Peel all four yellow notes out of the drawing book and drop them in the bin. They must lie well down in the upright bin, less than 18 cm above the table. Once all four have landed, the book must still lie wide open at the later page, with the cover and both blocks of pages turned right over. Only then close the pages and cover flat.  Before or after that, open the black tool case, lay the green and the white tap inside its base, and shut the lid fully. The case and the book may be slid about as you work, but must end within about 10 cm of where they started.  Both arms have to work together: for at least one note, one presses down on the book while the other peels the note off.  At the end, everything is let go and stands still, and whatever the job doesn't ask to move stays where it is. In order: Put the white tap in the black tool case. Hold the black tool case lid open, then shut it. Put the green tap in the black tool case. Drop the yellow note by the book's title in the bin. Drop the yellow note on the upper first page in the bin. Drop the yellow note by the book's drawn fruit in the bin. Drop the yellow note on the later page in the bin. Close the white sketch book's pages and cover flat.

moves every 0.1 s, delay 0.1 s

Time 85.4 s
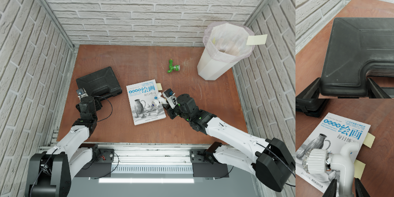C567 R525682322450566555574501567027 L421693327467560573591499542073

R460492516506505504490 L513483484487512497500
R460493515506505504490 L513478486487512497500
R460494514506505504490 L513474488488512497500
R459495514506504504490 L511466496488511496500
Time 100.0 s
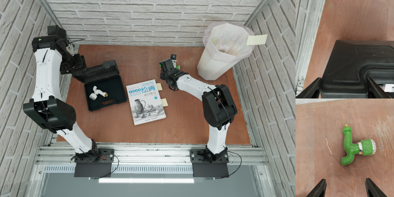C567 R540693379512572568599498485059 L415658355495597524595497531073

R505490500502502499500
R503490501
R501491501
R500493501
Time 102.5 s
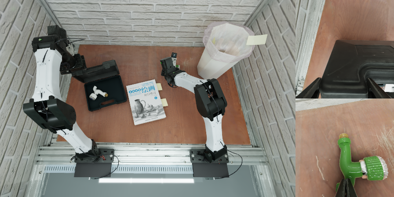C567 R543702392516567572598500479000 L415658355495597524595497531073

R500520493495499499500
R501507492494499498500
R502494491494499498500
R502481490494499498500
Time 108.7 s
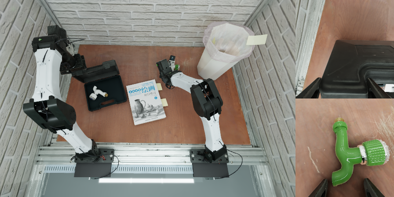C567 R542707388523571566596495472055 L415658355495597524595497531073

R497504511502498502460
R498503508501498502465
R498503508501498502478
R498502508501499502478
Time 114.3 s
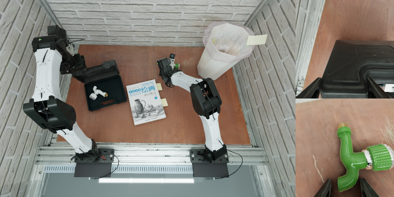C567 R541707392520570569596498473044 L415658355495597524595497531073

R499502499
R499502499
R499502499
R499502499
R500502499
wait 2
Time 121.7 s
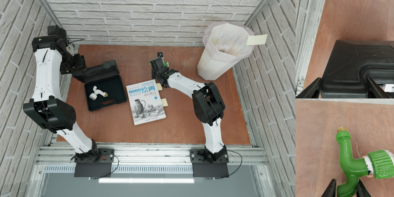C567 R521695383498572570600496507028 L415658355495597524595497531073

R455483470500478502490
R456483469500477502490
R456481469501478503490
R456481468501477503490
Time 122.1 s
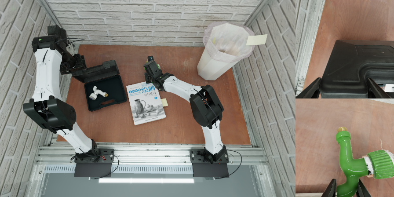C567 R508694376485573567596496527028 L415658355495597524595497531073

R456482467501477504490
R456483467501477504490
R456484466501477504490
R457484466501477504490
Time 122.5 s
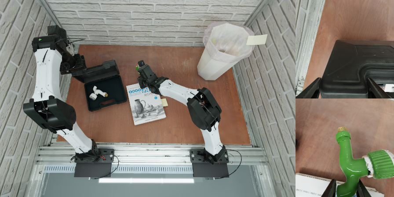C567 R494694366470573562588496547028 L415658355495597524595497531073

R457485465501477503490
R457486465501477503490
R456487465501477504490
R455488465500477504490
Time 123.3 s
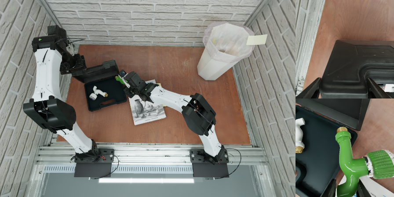C567 R470690350447570548564497576028 L415658355495597524595497531073

R457512480497482500490
R462512489497487500490
R470510494497491499490
R480513495496493499490
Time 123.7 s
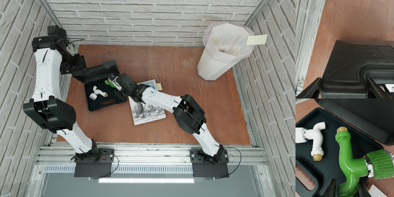C567 R458692348441569542556497583028 L415658355495597524595497531073

R486515493496494499490
R489516491496495499490
R490515491496495499490
R492513490496495499490
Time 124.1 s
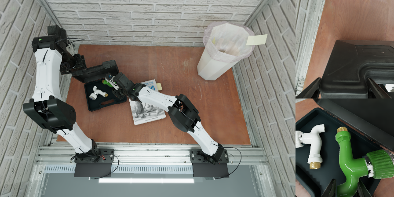C567 R454696350442570541555497583028 L415658355495597524595497531073

R493511489497495500490
R494511488497495500490
R494512488497495500490
R494513488497495500490
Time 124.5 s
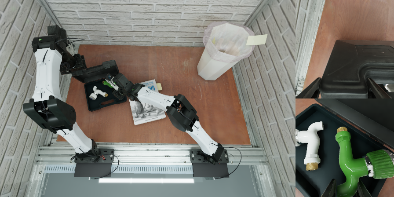C567 R454698350442571541555497584028 L415658355495597524595497531073

R494511489497495501490
R494508489498495501490
R494505489498495501490
R494505489498495501490
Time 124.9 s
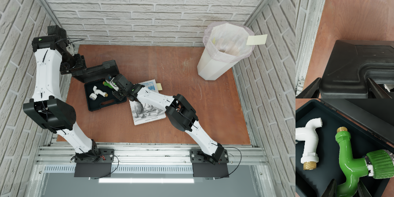C567 R454700350442571540555497584028 L415658355495597524595497531073

R494505489498495501490
R494505489498495501516
R495505489498496501516
R497506491498497500515
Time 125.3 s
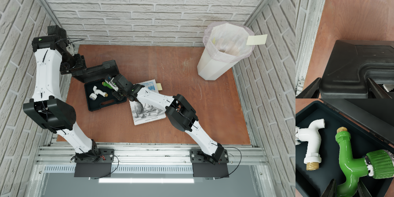C567 R452699349440570539553498585043 L415658355495597524595497531073

R501508493498498499500
R504508496498499498500
R504506499
R503503501
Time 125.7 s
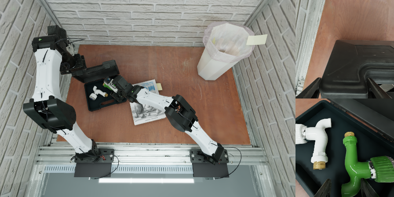C567 R452700347439570537551499586043 L415658355495597524595497531073

R503502501
R503502501
R503502501
R503502501
R503501501
R502500501
hold
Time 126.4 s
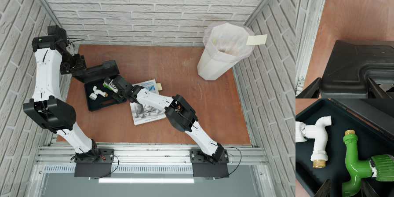C567 R452701347440571536551499586043 L415658355495597524595497531073

hold
hold
hold
R501487500
R502476499
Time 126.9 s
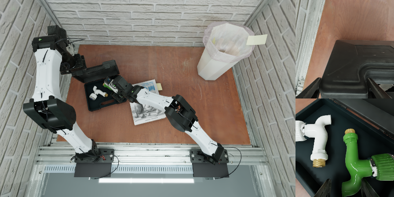C567 R452701347440572536550499586043 L415658355495597524595497531073

R508464496
R512451494
R519445486501501502511
R522443480502500503511
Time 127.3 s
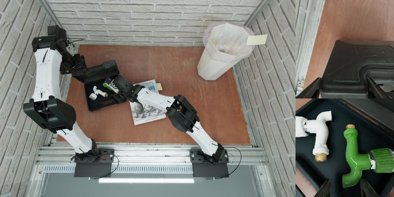C567 R455699345442574534550499586046 L415658355495597524595497531073

R527453476502500503520
R530463475502499503515
R534475483502495501514
R535479494503492501507
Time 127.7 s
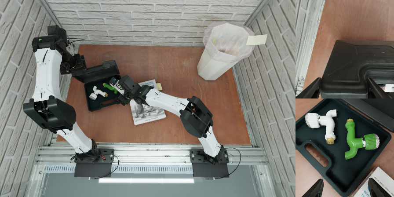C567 R467690336444576533550499587071 L415658355495597524595497531073

R535480505503488501507
R539481512503486500500
R539483514502484499500
R539486509501482498500
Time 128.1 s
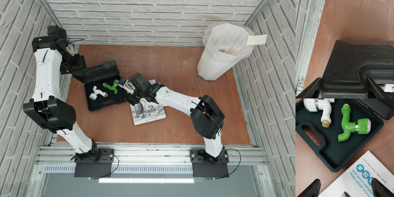C567 R480689340443578528541498591077 L415658355495597524595497531073

R538490505500480497500
R538493504500479496500
R539493504500479495500
R537492506500479496500
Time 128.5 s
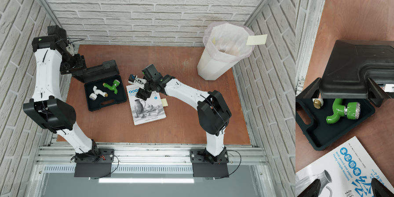C567 R494691345445582518527497596077 L415658355495597524595497531073

R535490509500478496500
R535494509499478496500
R536503507497478494500
R539511504495479493500
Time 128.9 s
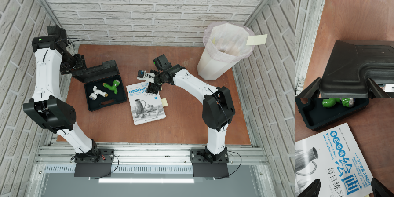C567 R504688352446583512512493599077 L415658355495597524595497531073

R540512502494479493500
R537509501494480494500
R526505496495484496500
R521503494495485497500
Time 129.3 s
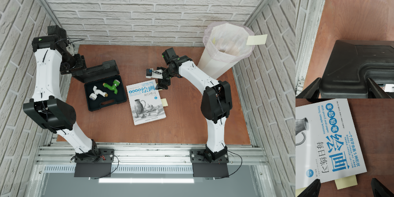C567 R518691359452588503495494600077 L415658355495597524595497531073

R518503493495487497500
R516502495495488498500
R514503494495490498500
R514503494495493498500
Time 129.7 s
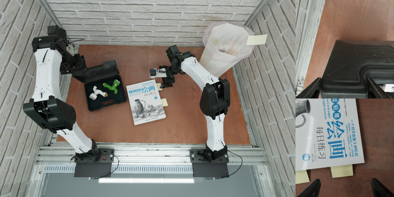C567 R523692360455589497484495599077 L415658355495597524595497531073

R512502494495494499500
R510501494495495499500
R509501495495495499500
R510502495495496499500
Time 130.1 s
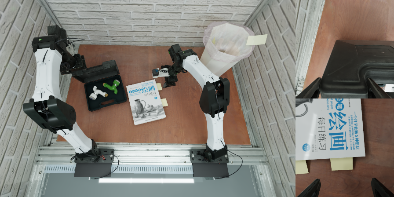C567 R526693361456590495479496598077 L415658355495597524595497531073

R510502495495496498500
R508502494495497499500
R505501493495498499500
R503501492495499499500
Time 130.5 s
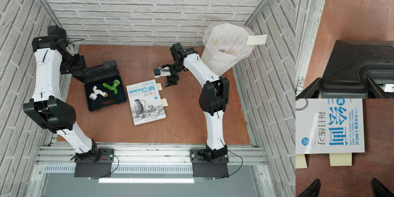C567 R528693362457590493476496597077 L415658355495597524595497531073

R502501492496499499500
R502501493496500499500
R502501493496500499500
R502501494496500499500
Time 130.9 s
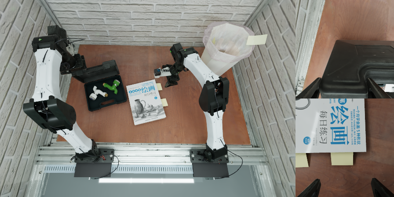C567 R528693361458590491476498597077 L415658355495597524595497531073

R501500496
R500500497
hold
hold
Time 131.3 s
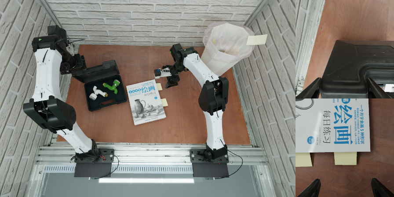C567 R528693360459590489476501597077 L415658355495597524595497531073

hold
hold
L499502503503500501500
L498504506506500502500
L499505503508500503500
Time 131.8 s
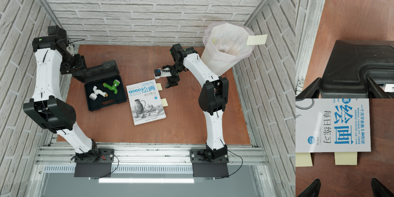C567 R528693360459590489476501597077 L415659355495597525595497531073

L500506499510500503500
L501508492510499503500
L502509488511499504500
L503511485512499504500
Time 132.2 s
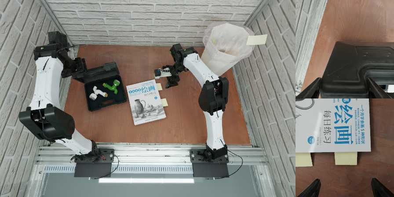C567 R528693360459590489476501597077 L416660351492593535595497531073

L504513483512499504500
L504515480512498504500
L505517479511498503500
L505522475513497504500
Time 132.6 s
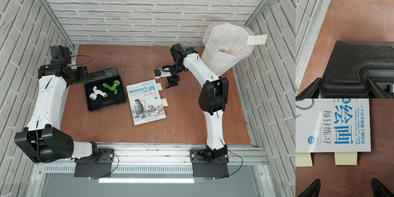C567 R528693360459590489476501597077 L418662345489588546596497529073

L506525473516497505500
L503522480513497504500
L501523483515496504500
L501522487519495505500
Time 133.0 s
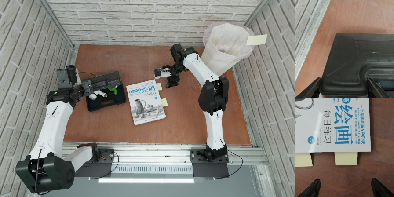C567 R528693360459590489476501597077 L421670333485580558596497528073

L501519489518495504500
L500514495519495504500
L499507501521496504500
L499506508523497504500
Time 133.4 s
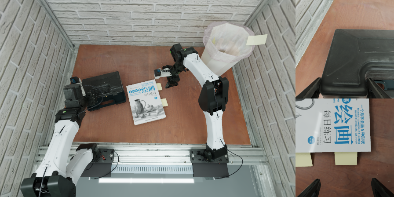C567 R528693360459590489476501597077 L423679327482569570596497528073

L499501516523498504500
L496498524521498503500
L494494528522498503500
L492492530521498503500
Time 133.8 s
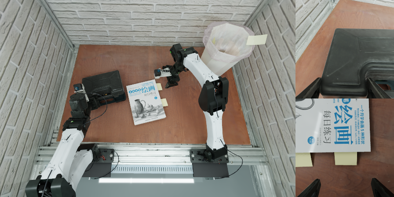C567 R528693360458590489476501597077 L423684329479559578596497528073

L491491529521498503500
L491489528520498503500
L489488527520497503500
L487487528520497503500
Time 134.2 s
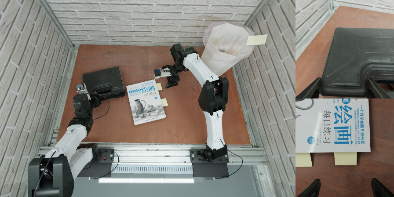C567 R528693360458590489476501597077 L422689335478551583596498527073

L486486528520497503500
R495513499500500500495 L485485529520497503500
R489525498500500500495 L485484530520497503500
R488531498501500500495 L485489531518498503500
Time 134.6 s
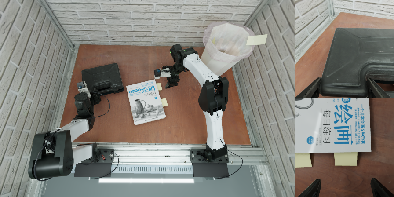C567 R528695359458590489476501597075 L419692341476545586596498528073

R486529501 L484492533516498503500
R486526502 L483496535512497502500
R487523504 L482499535509497502500
R491521503 L482498530507497502500
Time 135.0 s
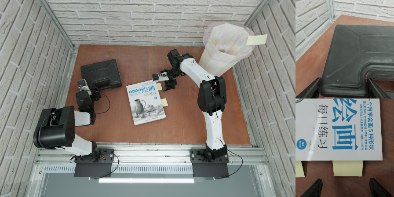C567 R525703359458590490476500597072 L416697351475539588596498528073

R493520502 L482502523505497501500
R495516500499501499473 L485504515503497500500
R496512499499500499473 L487505510502497499500
R497510498498500499486 L489505504501497499500
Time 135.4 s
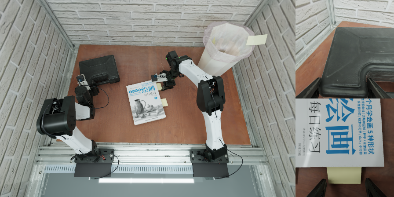C567 R524706359457590490476499597050 L412697358473535590596499529073

R497510499499500499495 L490505501500497499500
R496502499499500501495 L492505500500497499500
R495494499498500502495 L492506499500497499500
R492481498498500504505 L492506499500497499500
R488468497498500506500 L492506499500497498500
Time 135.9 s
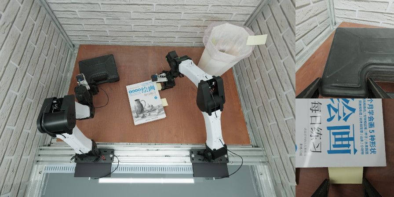C567 R524705359457590490476499597050 L412697358473535590596499529073

R482458495497501508500 L493505499499497498515
R477450493497502510500 L494505498499497498515
R470446490498504511500 L499499493499498499509
R468445486498505511500 L504492490
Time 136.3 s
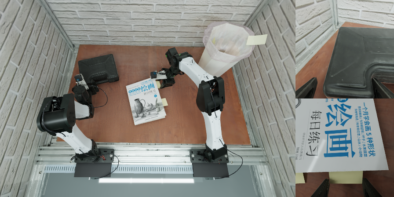C567 R521699359454588489478501598050 L410698358471535589595498531087

R465444485499507511500 L507482485496504500495
R463442486500508511500 L509473480493508500495
R460446486501509511500 L509471485490514500495
R457453487501509512500 L509479489486519500495
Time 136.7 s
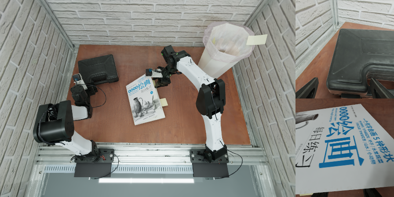C567 R511687354447584490485502599050 L408689354472537589595498531082

R455461487501509511500 L515495495480524500495
R454466488501509511500 L520500498478528499495
R454471490501510511500 L523500498478530499495
R454473491502510511500 L523497496479530498495
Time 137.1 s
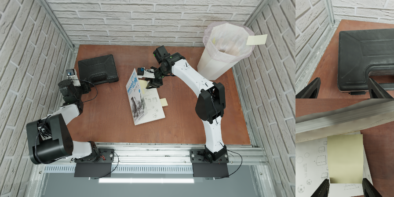C567 R500682349442581492491503600050 L406686355484550585598502518076

R454475493503509512500 L524494496481530498495
R456477496504508511500 L524495494482529498495
R466477500505507510500 L523499493486524497495
R471476503506506509500 L523504491486522497495
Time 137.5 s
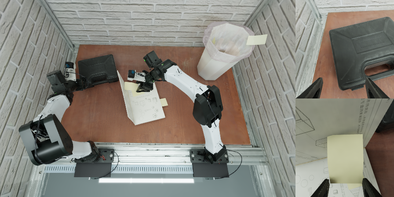C567 R485681344435576495498505600050 L406681356502565576600504494068

R476477504506505508500 L522505491487520496495
R478477504506504507500 L519500494490519497495
R480478504506504506500 L517496496493517497495
R484480504505503505500 L517496495494514497495
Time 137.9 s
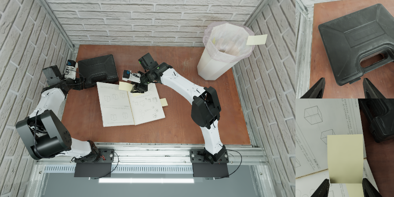C567 R480680343432573496500505600050 L407682355510573568599501483061

R489478506506503504500 L517496496495513497495
R493477508506503504500 L516495497496512497495
R494474509506502503500 L515495498497511496495
R494471509507502503500 L515494498498511496495
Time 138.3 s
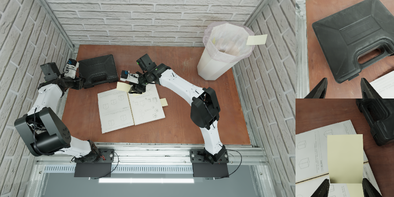C567 R478679342431573496501506600050 L408682355515577562597500477054

R494470508507502503500 L515494498498510496495
R496477506506502502500 L515494499499509497495
R498481505505501501500 L515494499500508497495
R498481505505501502500 L514495499501507497495
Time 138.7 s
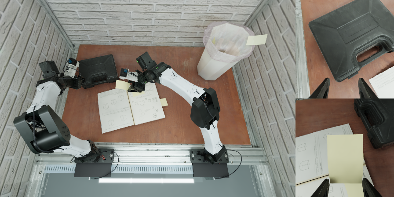C567 R477676343430572498502505600050 L408682354518579559596499473046

R497481505505501502500 L514494500502507496495
R497482505505501502500 L514494501502506496495
R497483505505501502500 L512494501502505497495
R498484505505501502500 L508495501502504498495
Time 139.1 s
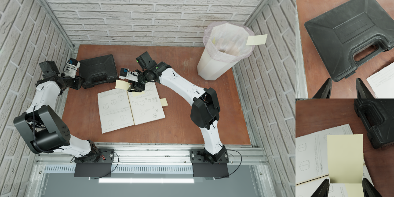C567 R477675344430571499502504600050 L410682354521578558595496470038

R499487503504501501500 L505496501501502499495
R499489502503501501500 L502496501501501500495
R499489502503501501500 L501497501501500500495
R499492501
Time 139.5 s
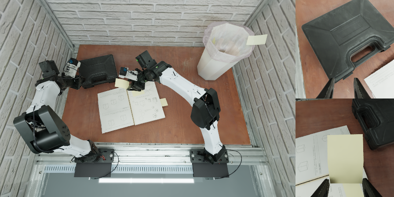C567 R477673344430571501503501600050 L410681354523578559595496468032

R500496501
hold
R500502501
R499502501
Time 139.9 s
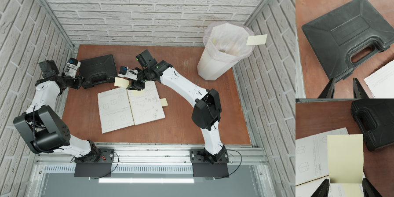C567 R477671344430571502503500600050 L411681354524577559595496468030

R499502500
R499502500
R500502500
R499502500
R500502500
R500502500
R500502500
R513496504500504500500
R525490508500508501500
R537483512500513501500
R542476516501515502500 L500502499
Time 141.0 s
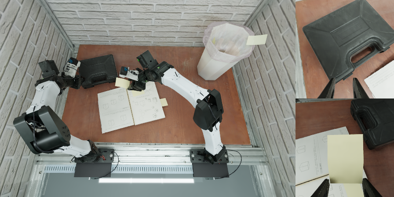C567 R481670344430571504507501600050 L411680354523577559595496468030

R544473521503517502500 L500502499
R543477520502517501500 L500502499
R542483517501517501500
R542486516500517500500
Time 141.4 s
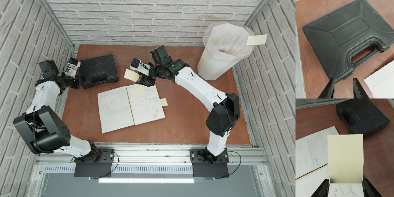C567 R492661349430569517522498598050 L411680354523577559595496468030

R543487516500517500500
R543484517500517500500
R544484516500518501500
R544484516500518500500
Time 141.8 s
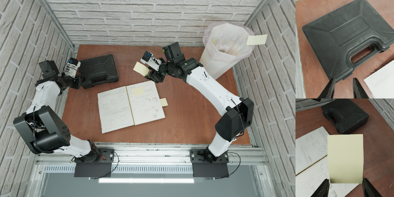C567 R506654355433567531540496592050 L411681354523577559595496468030

R544486514500518500500
R544486515500518500500
R545489513499518500500
R546489514498518500500
